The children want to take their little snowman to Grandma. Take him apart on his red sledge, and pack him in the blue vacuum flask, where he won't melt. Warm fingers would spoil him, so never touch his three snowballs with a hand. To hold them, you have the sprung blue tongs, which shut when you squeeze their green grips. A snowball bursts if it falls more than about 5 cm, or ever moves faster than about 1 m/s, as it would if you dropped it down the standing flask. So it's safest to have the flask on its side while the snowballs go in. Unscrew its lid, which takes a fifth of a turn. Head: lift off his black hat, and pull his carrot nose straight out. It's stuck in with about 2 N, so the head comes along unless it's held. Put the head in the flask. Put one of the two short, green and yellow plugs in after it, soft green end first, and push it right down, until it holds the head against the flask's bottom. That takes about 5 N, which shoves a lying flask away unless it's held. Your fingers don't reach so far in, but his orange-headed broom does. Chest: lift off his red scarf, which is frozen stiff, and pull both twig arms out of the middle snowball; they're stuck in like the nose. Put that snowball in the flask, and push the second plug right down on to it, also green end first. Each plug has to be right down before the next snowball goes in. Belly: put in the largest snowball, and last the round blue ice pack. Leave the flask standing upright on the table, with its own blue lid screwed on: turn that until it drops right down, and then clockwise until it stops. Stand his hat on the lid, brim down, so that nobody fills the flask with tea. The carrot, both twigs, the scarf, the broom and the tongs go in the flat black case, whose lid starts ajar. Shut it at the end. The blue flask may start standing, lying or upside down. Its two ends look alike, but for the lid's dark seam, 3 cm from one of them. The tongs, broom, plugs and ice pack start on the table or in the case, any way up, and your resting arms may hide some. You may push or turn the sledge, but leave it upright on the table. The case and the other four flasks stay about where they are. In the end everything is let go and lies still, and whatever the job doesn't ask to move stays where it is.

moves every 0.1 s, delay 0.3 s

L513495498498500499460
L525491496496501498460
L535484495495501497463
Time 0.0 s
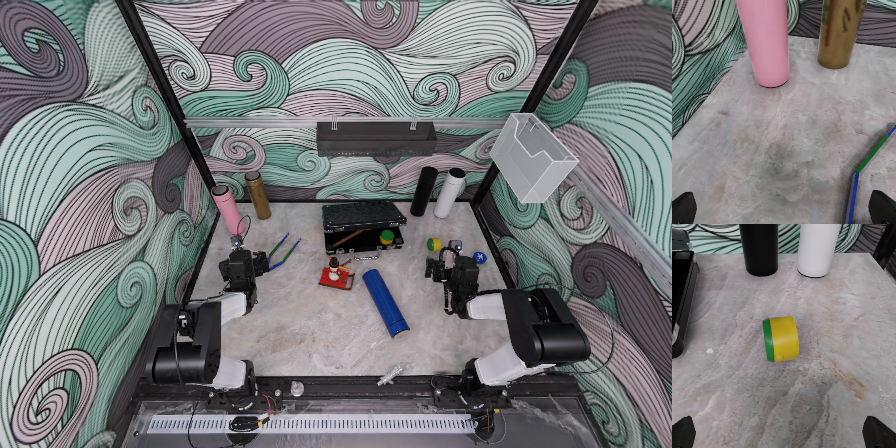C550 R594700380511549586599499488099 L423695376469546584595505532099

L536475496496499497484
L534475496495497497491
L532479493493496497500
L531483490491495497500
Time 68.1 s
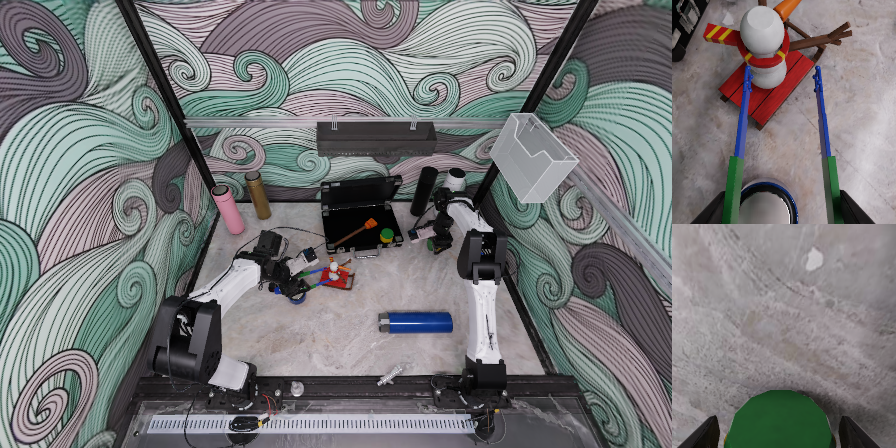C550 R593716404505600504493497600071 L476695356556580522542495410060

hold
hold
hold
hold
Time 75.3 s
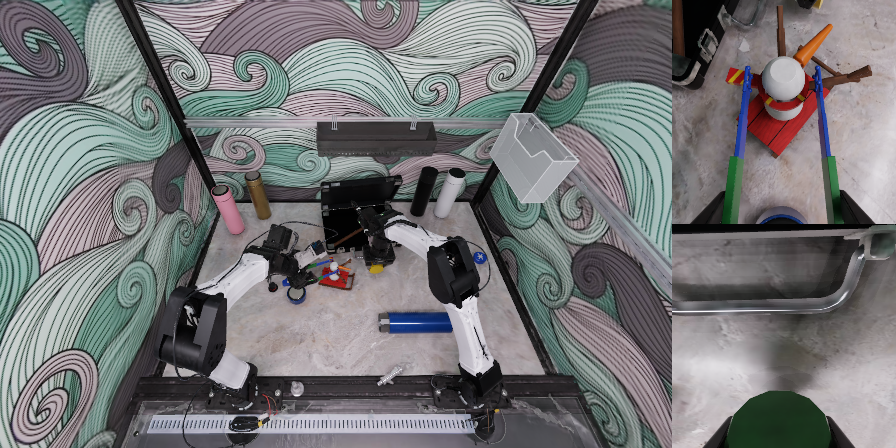C550 R536712379503600496600497508050 L481694361555580525543499410060

R500514499
R501512499
R501509499
R501504500
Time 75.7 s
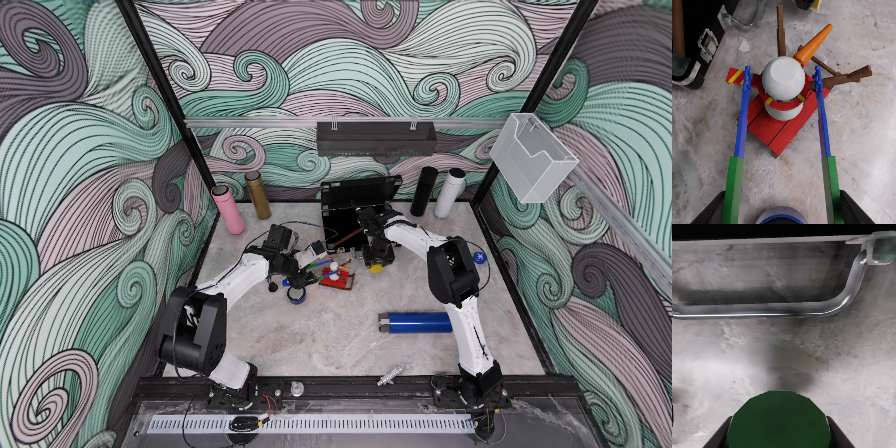C550 R536713379503600496600497507050 L481694361555580525543499410060

hold
hold
hold
hold
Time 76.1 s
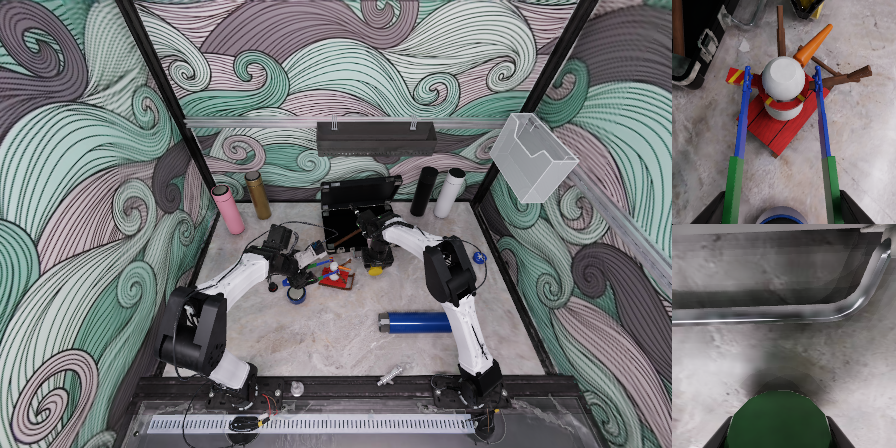C550 R536716379504600495600496507050 L481694361555580525543499410060

R501499500500500500523 L500500500500500500486
R501499500500500500523 L500500500500500500486
R501499500500500500516 L500500500500500500491
L500500500500500500493
L500500500500500500493
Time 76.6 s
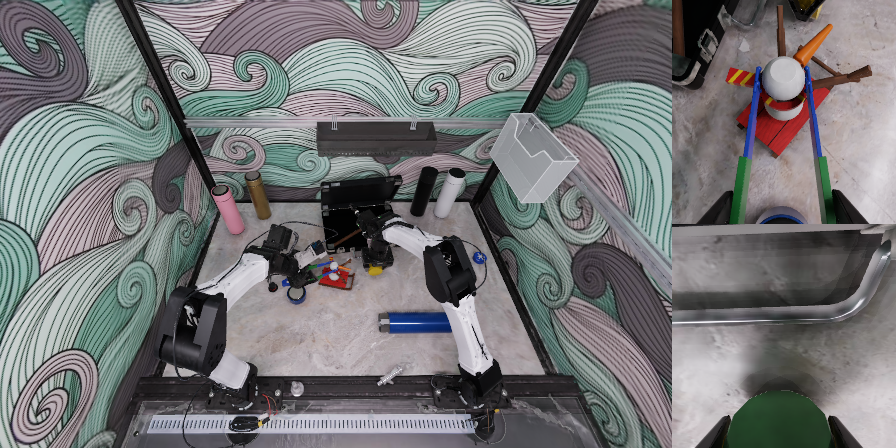C550 R536716379504600495600496507071 L481694361555580525543499410053

L500500500500500500493
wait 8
R501484499
R501469498
R501455497
R500455500
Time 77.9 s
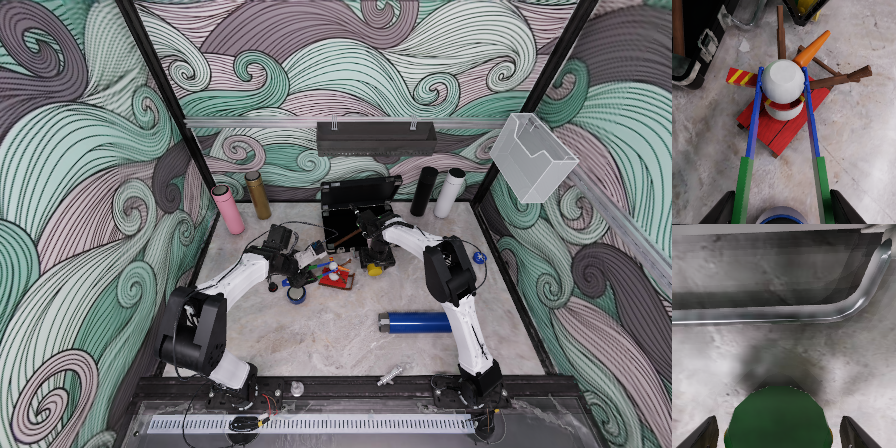C550 R536716378504600494600496507072 L481694361555580525543499410053

R506457502506496504500
R512461503509492505500
R514468495512488507500
R514474491514485509500
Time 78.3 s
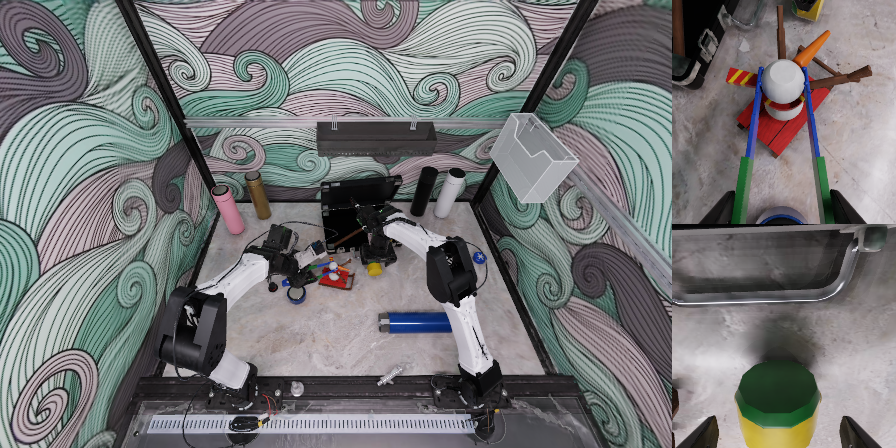C550 R536707378504600494600496507072 L481694361555580525543499410053

R511479487516482510500
R507479491518480511500
R505477495520479513500
R505474497521478514500
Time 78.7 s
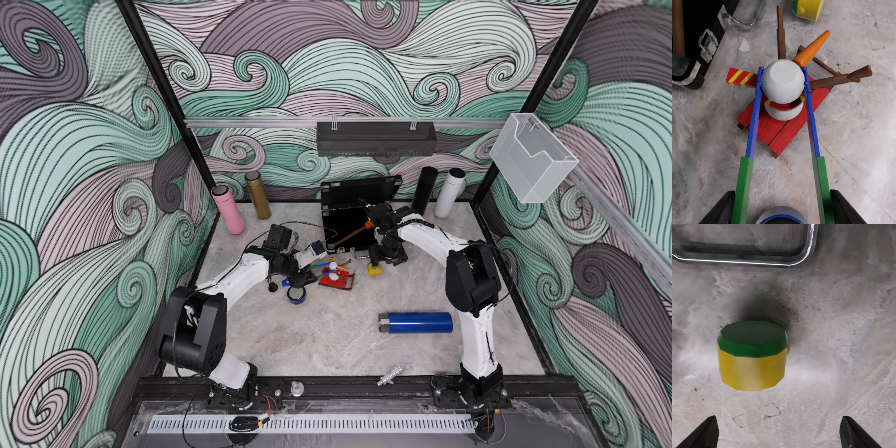C550 R544701371501600501598499518072 L481694361555580525543499410053

R501472497521477514500
R496471497522476514500
R486471496522475514500
R480472495521475514500
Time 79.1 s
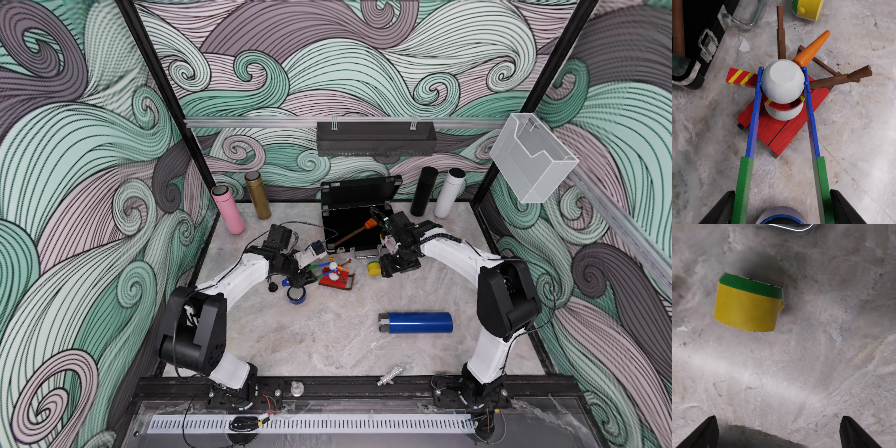C550 R549697365490599513593505535072 L481694361555580525543499410053

R473472495521475514500 L499487495498501500490
R469471495521476514500 L498474489497501500490
R466471493521476514500 L509469486496506499490
R463470492521475515500 L519469482496512498490
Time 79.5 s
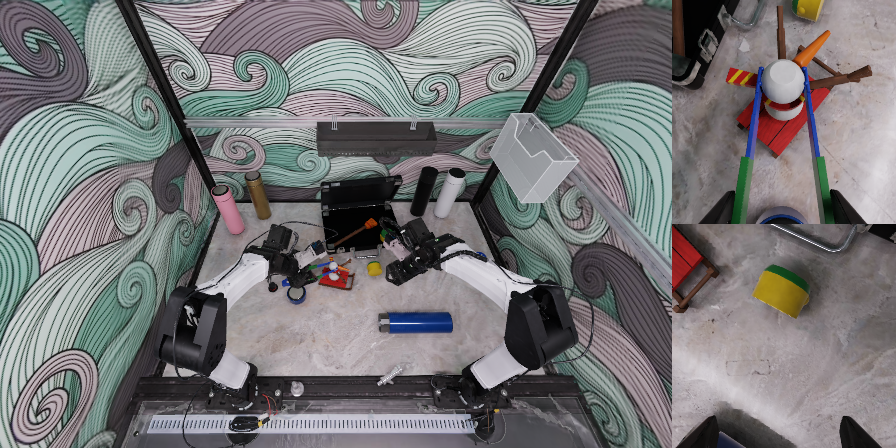C550 R547692360476594525583507555072 L481694361554580525543498410053

R464470492521476515500 L528476480497516498490
R467470493520478514500 L531484480497516498490
R473474497516483511500 L522494483496512499490
R477477499513487510500 L518503489497509499490
